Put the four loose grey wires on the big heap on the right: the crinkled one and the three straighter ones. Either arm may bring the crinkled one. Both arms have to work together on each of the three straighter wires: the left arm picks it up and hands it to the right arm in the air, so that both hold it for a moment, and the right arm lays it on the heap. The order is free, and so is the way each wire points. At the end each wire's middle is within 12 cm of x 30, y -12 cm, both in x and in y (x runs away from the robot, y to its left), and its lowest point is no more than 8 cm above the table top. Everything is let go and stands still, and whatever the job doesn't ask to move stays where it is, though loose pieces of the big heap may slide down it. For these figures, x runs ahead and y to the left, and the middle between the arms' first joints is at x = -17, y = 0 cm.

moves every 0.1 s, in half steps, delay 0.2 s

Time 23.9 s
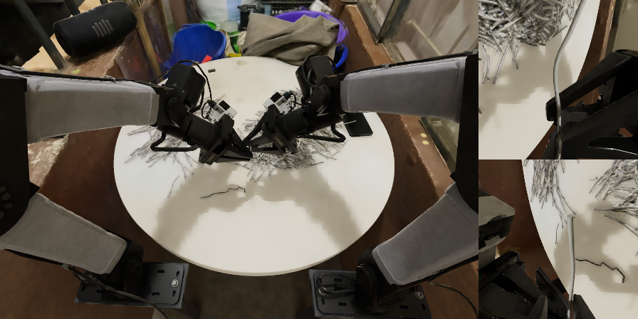C553 R501604340417555504555583499023 L505604331581559492559419500005

R500516504498502494492
R500516504496500495492
R500514504497500497494
R497512503497500499495
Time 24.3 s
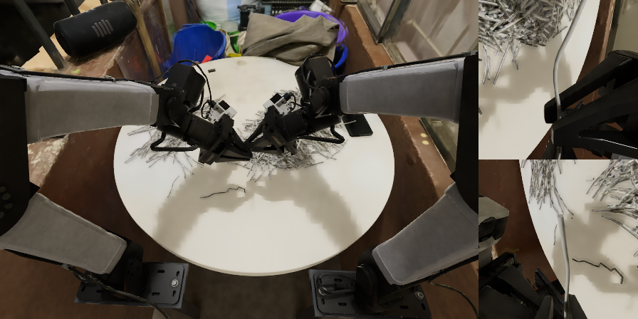C553 R501605340418557505557582498011 L505604331581559493559419500005

R497508503497498499495
R497504503500500500495
hold
hold
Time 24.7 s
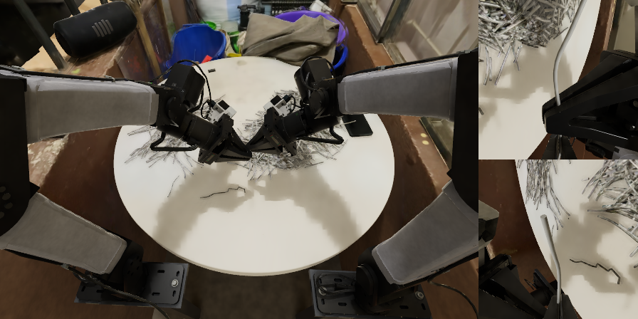C553 R501606341418557504557582497003 L504604332580559493559420500005

hold
R498500501500500500506
hold
hold
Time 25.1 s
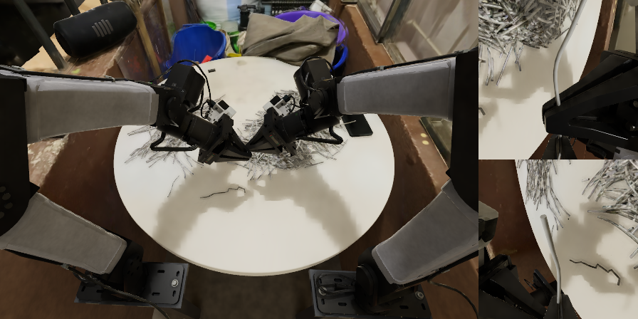C553 R501606341418557504557582497003 L504605332580560493560420500005

hold
L500496500499502498528
R501500502 L496494500499502498528
R516500518500502494500 L485486500500502500517
R529504529497506488500 L474478504
R562508564493512472500 L447482502500500511500
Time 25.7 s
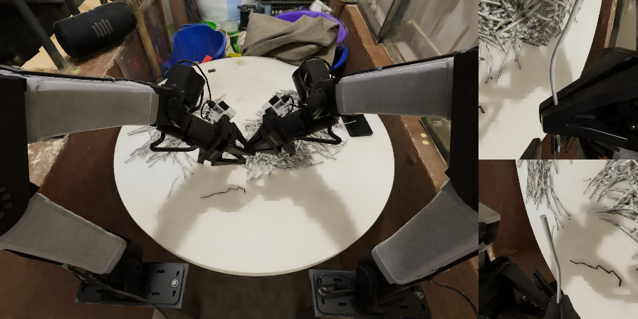C553 R500606341418557504557582498003 L504604331580559492559419499032

R593518588492518458500 L429490494500502522500
R628530613488524442500 L401516483501506545500
R646540614484526431500 L377542478501510568500
R653550605478526427500 L352572473502512592500
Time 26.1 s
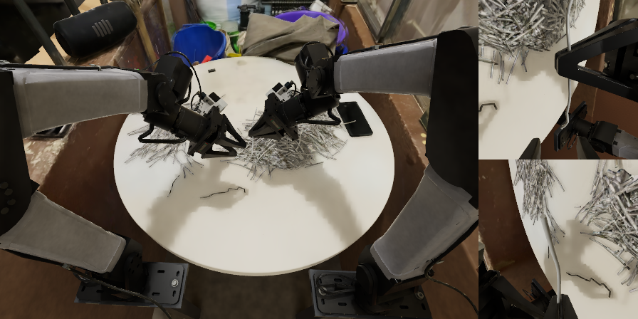C553 R507605357425566510566575494003 L496601335578563495563422496032

R656554595475526426500 L332592467501514607500
R641562569474522435500 L324610464500514614500
R627568544475518443500 L321616466501512616500
R598570509477512458500 L340610466497510602500
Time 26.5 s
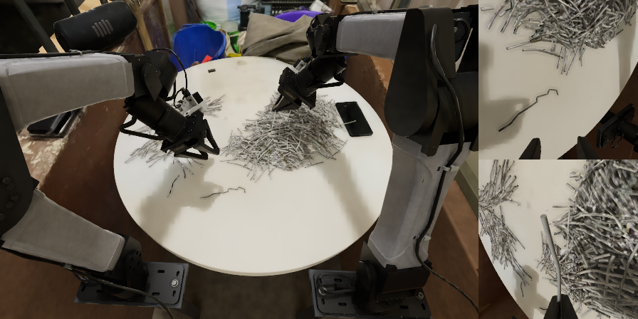C553 R525610380449584516582554482003 L478610335547588499588453488032

R574566492480508467500 L361602469495506586500
R557550482485506478500 L401570483496504562500
R547538483489504483500 L429550489498502544500
R543528483490504487500 L451532489497502531500
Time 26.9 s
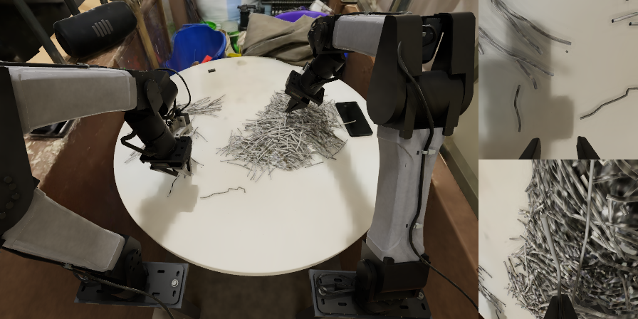C553 R532618384461591512588541475003 L460623331511599498598488484032

R540526482490504487500 L461524488496500523500
R539526480490504487500 L467522483493500520500
R539526480490504487500 L470522479492500518500
R539526480489504489500 L471522477490498517500
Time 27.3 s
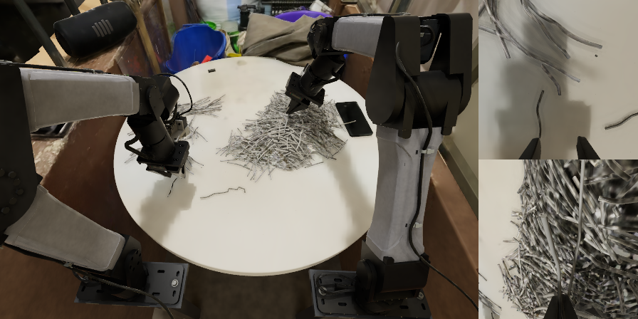C553 R532618384462592513588540475003 L458625333506600501598495483032

R538524483491504488500 L471522477490498517500
R533520485492502490500 L475518480491498514500
R523514489493500494500 L481510486494500511500
R512508491 L490504491496500506500
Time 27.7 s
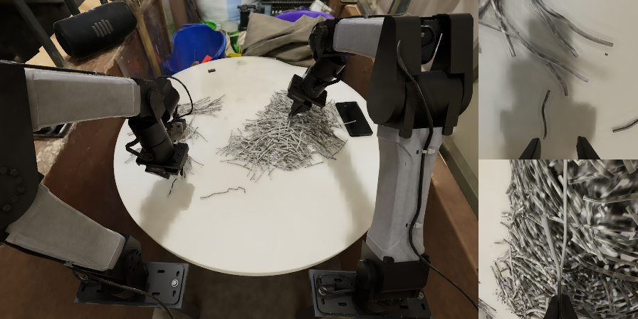C553 R536621383465593511589537473003 L456627332501600499599499483032

R503506490 L495502493
R499502492 L497500493
R499500492 L499500492
R498500494 L500500494
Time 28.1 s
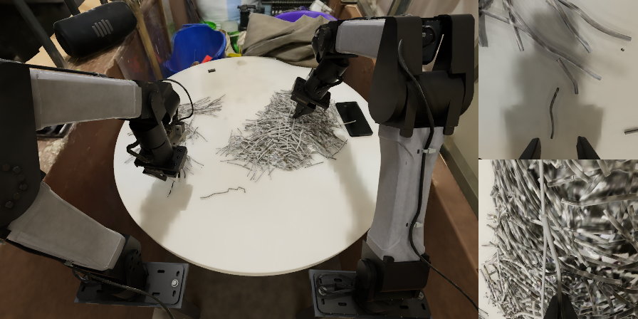C553 R537622382467594510590535473003 L454627331498600499599502483032

L500500494
L500500494
L500500496
hold
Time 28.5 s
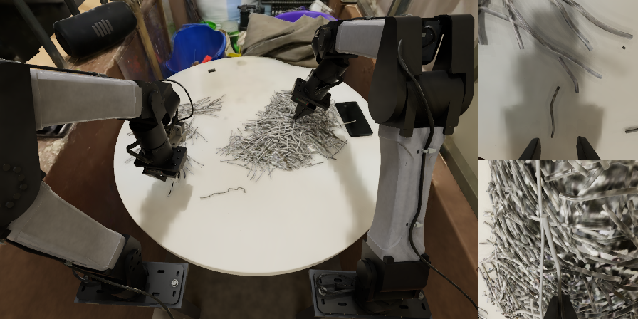C553 R537622382467594509590534473003 L454627331498600498599502483032

hold
hold
hold
R498500501500502500521
R498500501500502500521 L499500498
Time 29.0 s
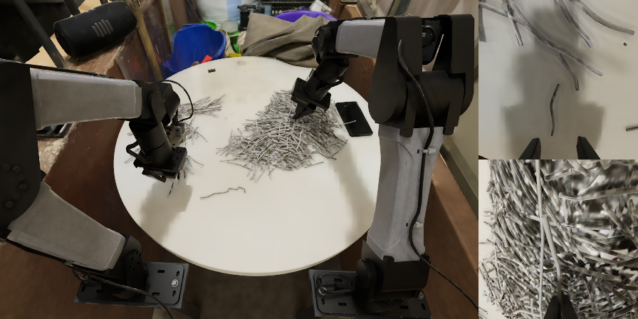C553 R537622382467594509590534473003 L454627331498600497599502483032

R498500501500502500513 L494502496502496499500
L491502493502494499500
L489506494504494499500
L491508499507494497500
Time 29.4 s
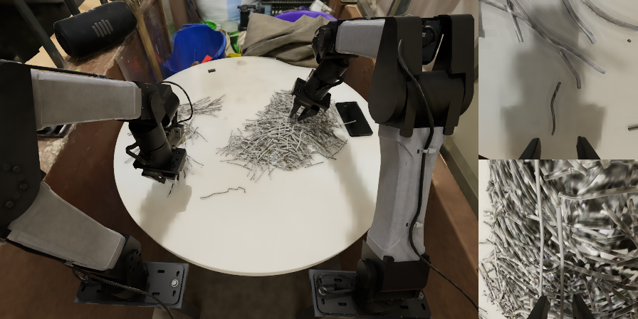C553 R537622381467594509590534473023 L453628329498600496599502484032

L494514507512494497500
L498520518514496497500
L504522526516498496500
L506526532517498495500
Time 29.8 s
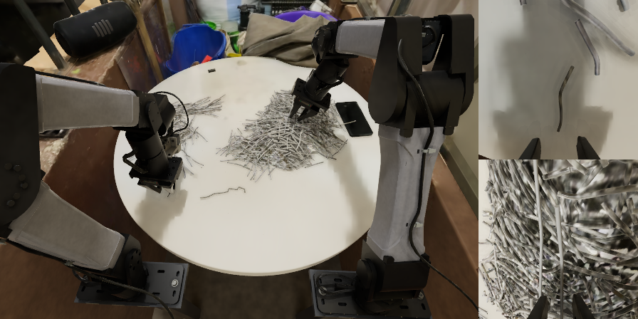C553 R537622381467594509590534472023 L451632324497600492599502486032

L505526530514498497500
L505526528512498497500
L505516528512498497500
L506518526510498498500
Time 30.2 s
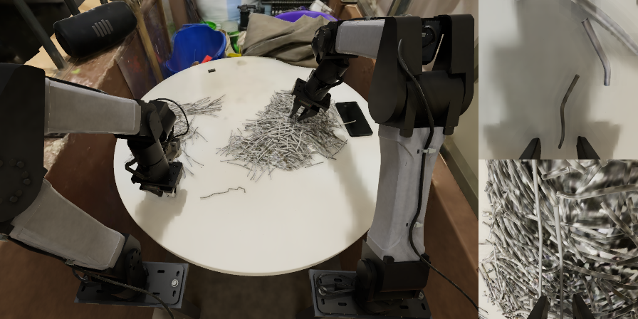C553 R537622381467594509590534472023 L451635325497600494599502487032

L506518526510500498500
L506518526510498498500
L506518526510498498500
L506518526512498497500
L506518526512498497500
L506518526512500497500
L506518526512498497500
L506518526510498498500
L506518526510498498495
L506518526512498497495
L506518526512498497492
L501516525511500500492
L501516525511498500492
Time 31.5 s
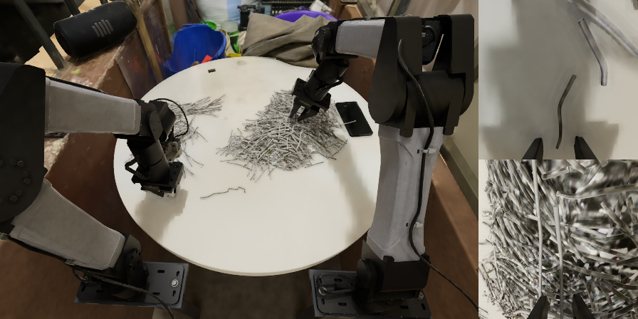C553 R537622381467594509590534472023 L451635325499600494599500487026

L502516527513498499492
L501516525511498500492
L500514522509498501492
L500500500500500500500
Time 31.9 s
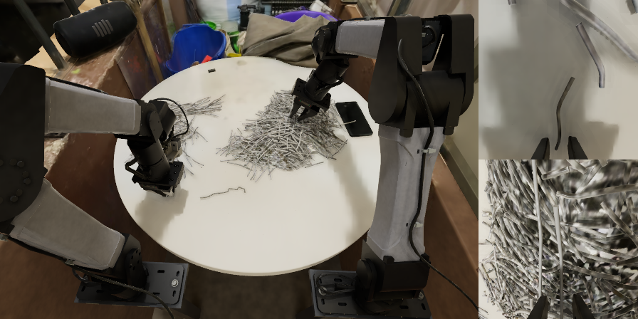C553 R537622381467594509590534472023 L451635325499600494599500487016

L500500500500500500504
hold
L498498501
L500496500
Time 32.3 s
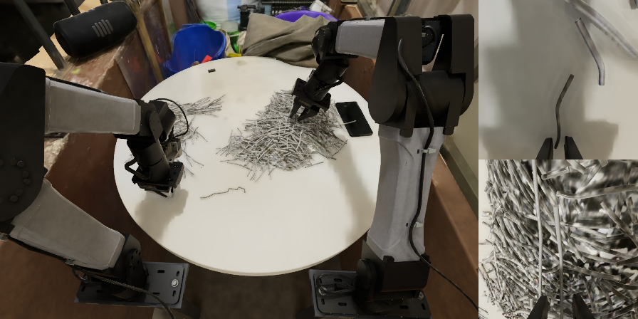C553 R537622381467594509590534472023 L451635325499600493599500487014

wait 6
L503496501500500500495
L503496501500500500495
L503496501500500500494
L501496502500500500495
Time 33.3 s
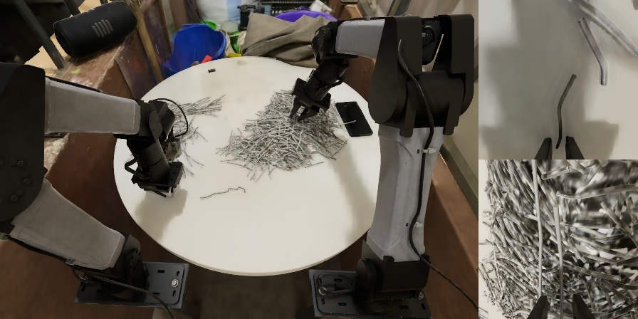C553 R537622381467594509590534472023 L451635325499600493599500487010

L501496504502500499495
L502498506502500499495
L502498506
L502498506
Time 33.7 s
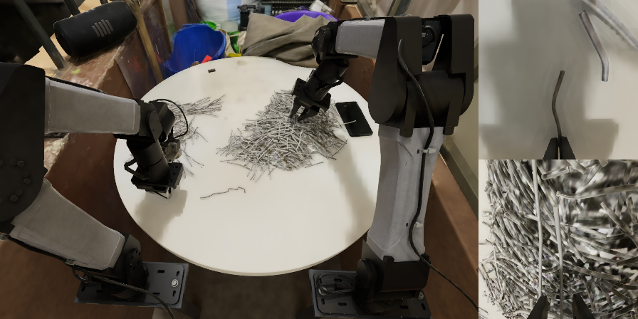C553 R537622381467594509590534472023 L451635324499600492599500487003

L502498506
R502494499 L502492506502500499506
R504486499 L500486506
R514460497 L500462506
R521434494 L501436508
R525418492 L514408509504500494500
R528408495 L523392504502500488500
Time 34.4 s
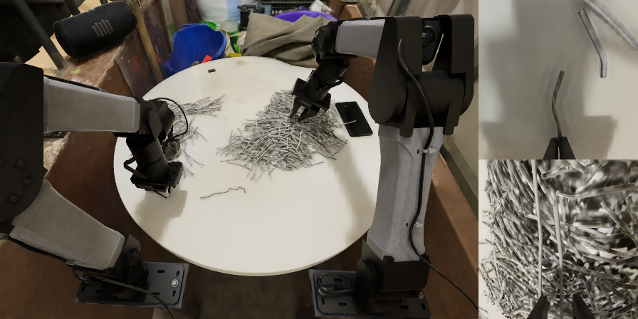C553 R538621381467594508590534472023 L451633324499600492599500487003

R513420484504496505500 L562398499498496467500
R499434475506494509500 L599412495492494447500
R465444445509488522500 L647434496487492423500
R437452417510484535500 L681444501487490406500
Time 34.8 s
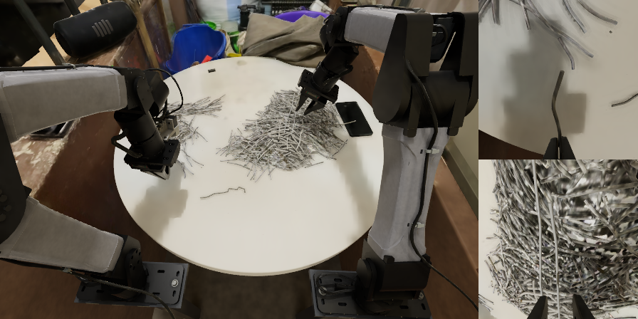C553 R541615381467594508589534471023 L455618328506600496599494487003

R402452393514478552500 L699450509487488396500
R378444393524474566500 L708450525491486390500
R359438394529470574500 L685454532494486399500
R352436397533470577500 L660458529494488410500
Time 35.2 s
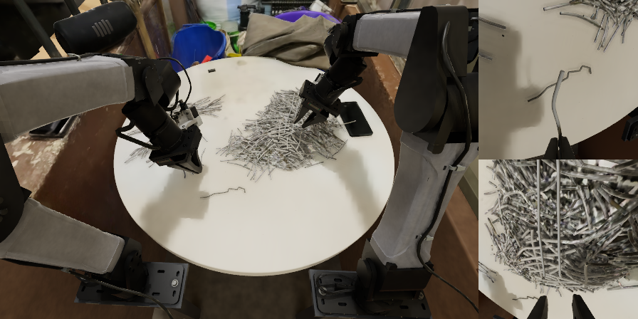C553 R535613363455589503586544473023 L479610327544590491589456492003

R370438420532474571500 L612462529497490432500
R389440436530478565500 L579466527500494451500
R421442473524486551500 L549472521502498467500
R445446492520490539500 L533482513502500478500
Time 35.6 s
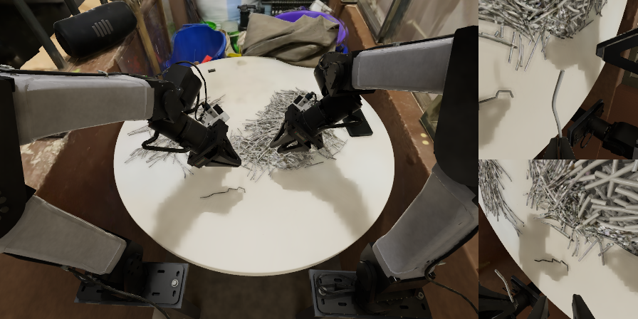C553 R515610341429570501570571488023 L500606330574567493567426500003

R464452508517494528500 L524490506502502482500
R474458506513494521500 L518494502501502487500
R478462504511496517500 L515496500502504488500
R480464504510496515500 L515496500502504488500
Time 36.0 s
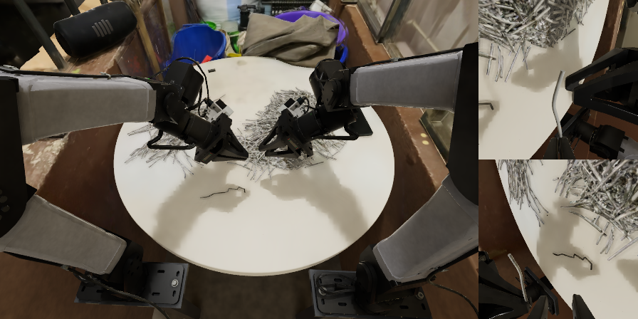C553 R510608340422563503562578493023 L502605332578563494563422501003

R479464502510496515500 L513496501503504490500
R481466501508494514500 L510498503502502493500
R485470500507496512500 L505496502
R490480502506496509500
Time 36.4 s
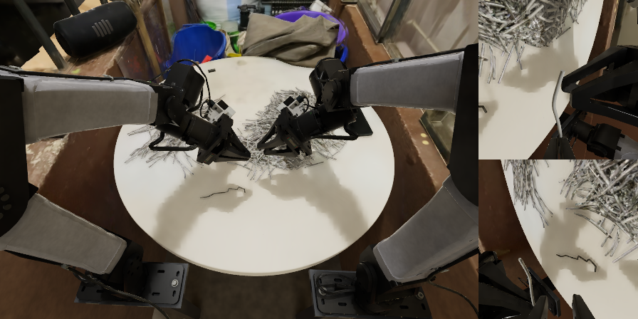C553 R509606340420560503560580495023 L504604331580560493560420500003

R494488502504498505500
R497494503
hold
hold
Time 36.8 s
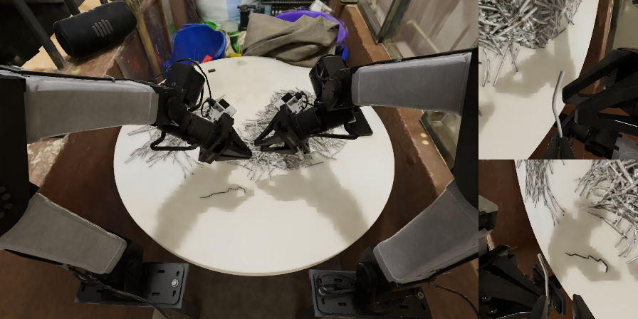C553 R508604340418557503557582497023 L505604332581559493559419499003

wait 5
R499500503
R495502504
R484506504
R474508506
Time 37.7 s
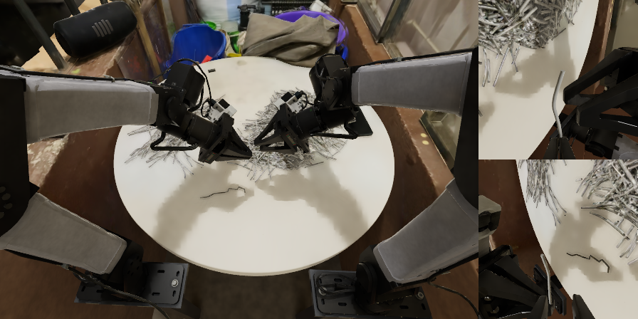C553 R507604340418557503557582497023 L505604332581559493559419499003

R466512507
R467518509
R478522511498506494500
R489526511495508493500
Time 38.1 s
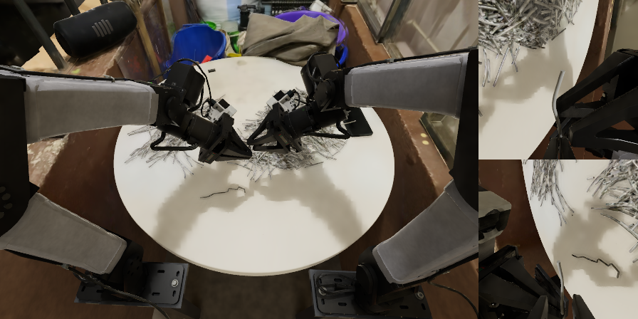C553 R503603340417555502555583501023 L505604332581559493559419499003

R496526506496506495495
R498524505496504495495
R498522505497504497492
R497520503497504499492
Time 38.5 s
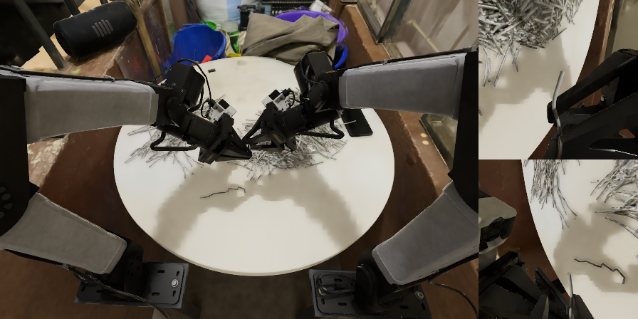C553 R501603341418557504557582500019 L505604332581559493559419500003

R497518503496502500492
R494516502498500501494
R494512502498500501495
R496506500499500503495
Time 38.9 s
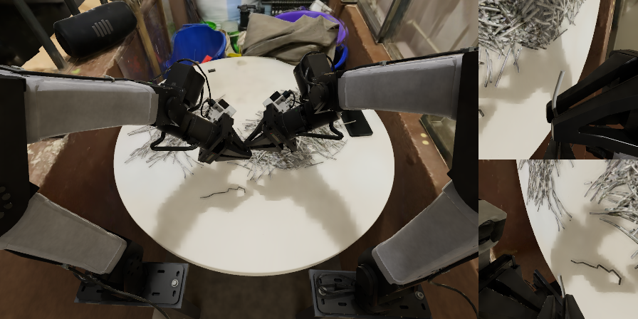C553 R501605342419558504558581498008 L504604332580559494559419500003

R499502496498500501495
hold
L504496500
L504496500
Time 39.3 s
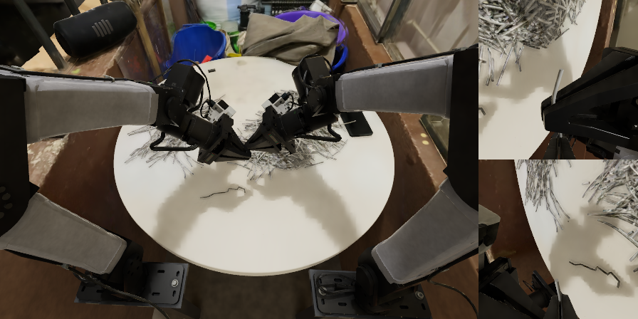C553 R501606342419558504558581498003 L504604332580560494560420500003

L504496499
R497498499498500501506 L503496501
L503496501
L504496500
L504496500
R500498500 L500494500501502497530
L498494501501502497530
R516502513498502494500 L486486501501502497518
R534506525495506487500 L474478504
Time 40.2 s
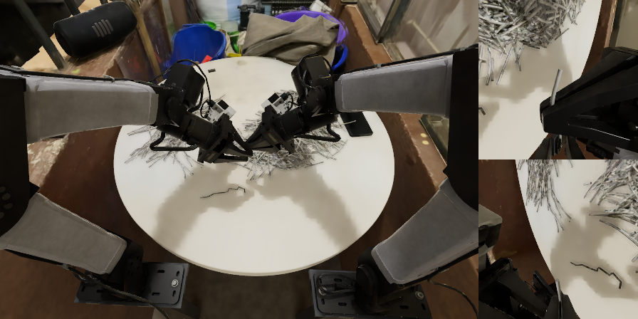C553 R500606342418557504557582499003 L504604332580559493560420501031

R568512559493512472500 L463474504508510503500
R603520580490516459500 L458470508516516507500
R639534602486522443500 L461484505526536518500
R657544599482522434500 L464508497533552528500
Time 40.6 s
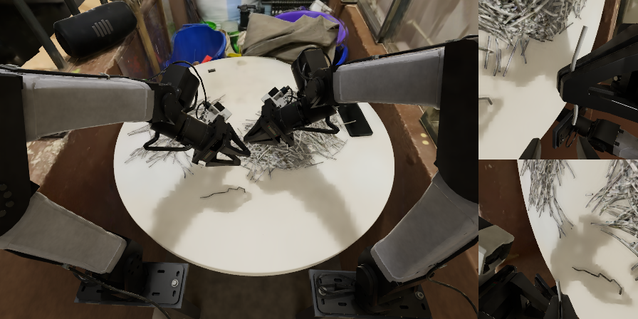C553 R503604351421560508560580497003 L500603331579561491561421499032

R665552592476522428500 L461538489538568541500
R669554584473522427500 L457558485541578550500
R656562563473518431500 L456562481546584557500
R644568544471516436500 L455562483549588558500
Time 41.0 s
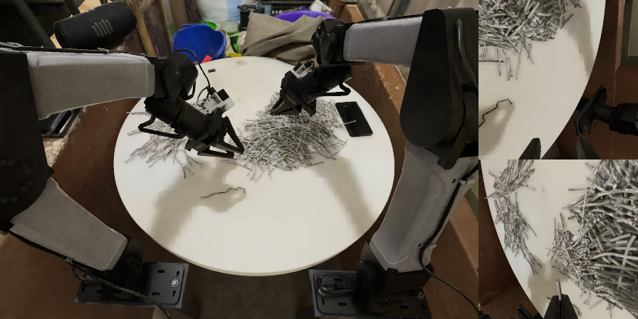C553 R523607375440578517577562486003 L496604331567572483566431468032

R614574511471512449500 L450562488551588559500
R590574493474508461500 L447562495551588559500
R566562472478504472500 L447566502552588561500
R552548473483502479500 L446568504550586562500
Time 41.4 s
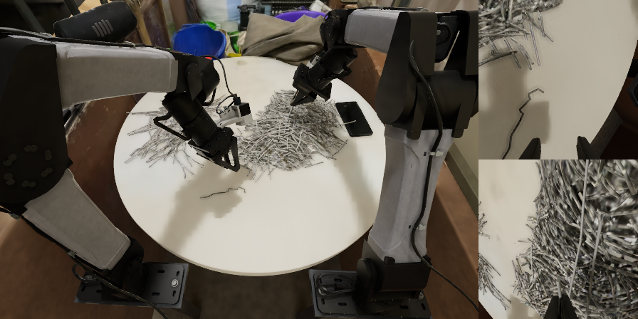C553 R536615386458589516586545476003 L493613327539590480556459428032

R545534473486500482500 L445570509546576557500
R543534472485500484500 L447572512542568552500
R542532470485500484500 L458556523535548540500
R540532471485500484500 L468540528529534529500
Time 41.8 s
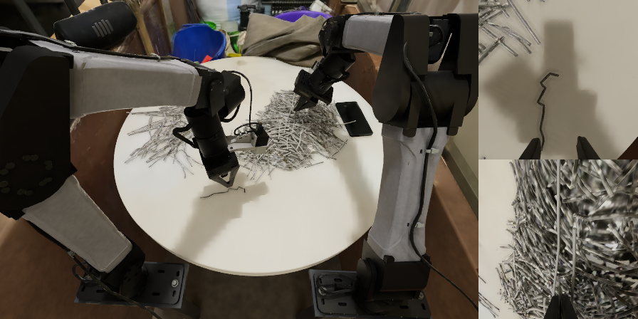C553 R538618386461591515587542475003 L488621325513598488531484406032

R540532471485500484500 L478524530521518520500
R540532471485500484500 L480518525514510514500
R535528473487500488500 L484514519511506511500
R525520475488500492500 L484514515507504512500
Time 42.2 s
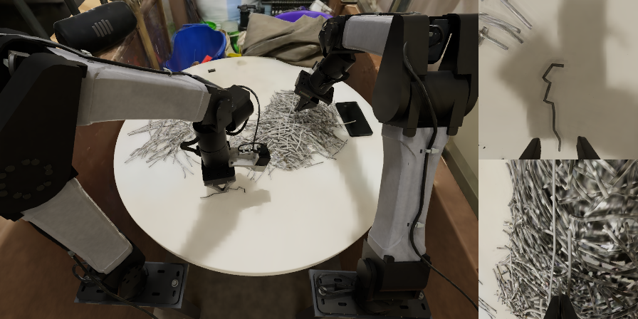C553 R540619385464592515589539475003 L485626326502600498516497401032

R512508480491500495500 L484512513506504510500
R502502488495500498500 L485510512506502510500
R497498493 L487508511506502509500
R497498497 L490506508502500506500
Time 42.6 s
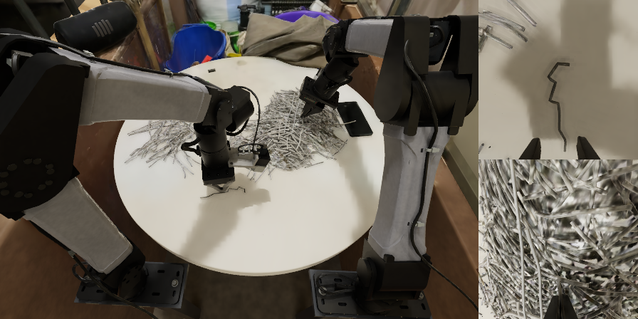C553 R544622383468594510590534473003 L484627327500600500514500401032

R496498500 L494504502
R496496500
R496496501
R496496501
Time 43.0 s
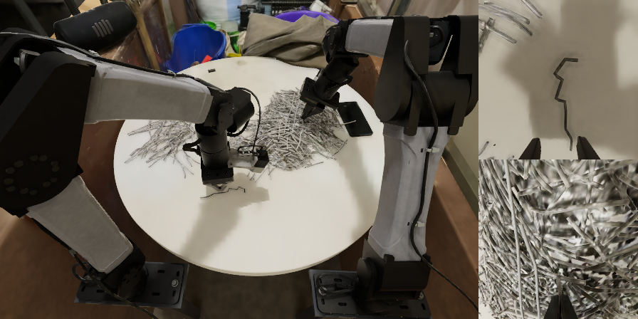C553 R544622382468594510590534473003 L483627328497600501514501401032

R496496501
R496496501
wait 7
R498498501501500502521 L500500500
R501498502501500502521 L499502498
R498498501501500502513 L498508494502500499500
R498498501 L499516492504502499500
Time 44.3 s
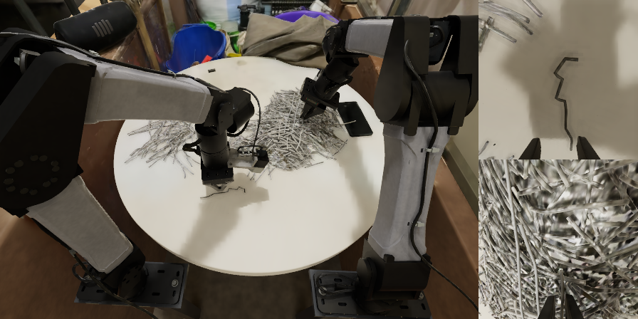C553 R544622382468594510590534473022 L483627328497600501514501401032

R496498501 L500524494
L505524502507502495500
L512526508509502494500
L513528510507502495500
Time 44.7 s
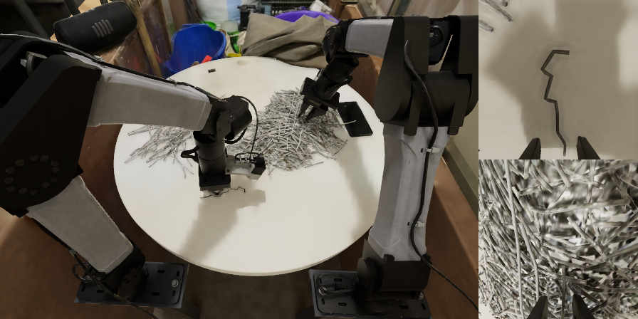C553 R543622382467594509590534473023 L481632325496600499514500401032

L513528510505500496500
L512528508
L509520507
L509514505
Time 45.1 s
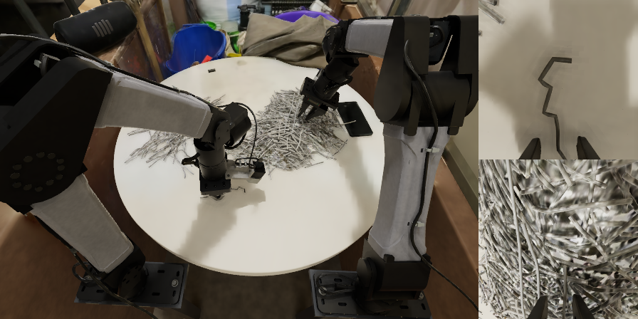C553 R543622382467594509590534473023 L481636326497600501513501401032

L508514503
L506514504
L506514504
L506514504
L508514503
L508514503
L506514504
L506514504
L506514504502500499495
L508514503502500499495
L507514506504500499492
L507514508504500499492
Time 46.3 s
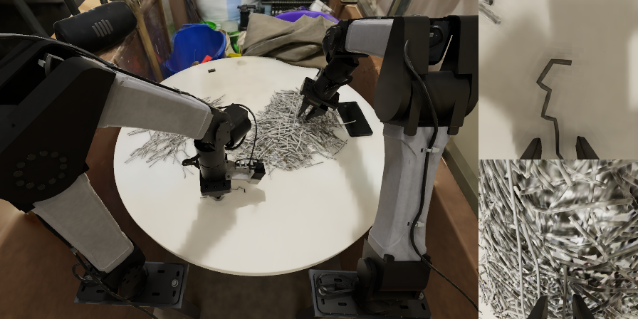C553 R543622382467594509590534473023 L482636325497600500513501401030

L507514508504500499492
L509508512506500498492
L506508510506500498492
L506508510506500498492
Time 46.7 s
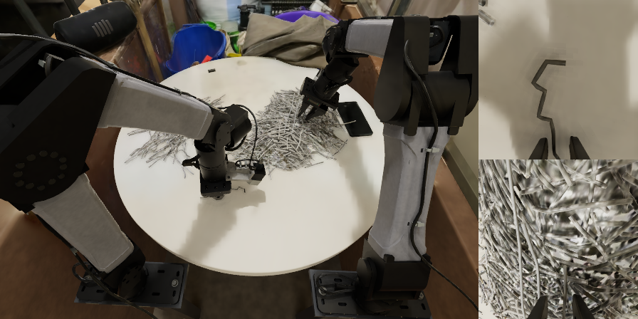C553 R543622382467594509590534473023 L482636325497600500513500401017

L505508513506500498494
L505508513506500500495
L506508515508500499495
L507508517508500499495
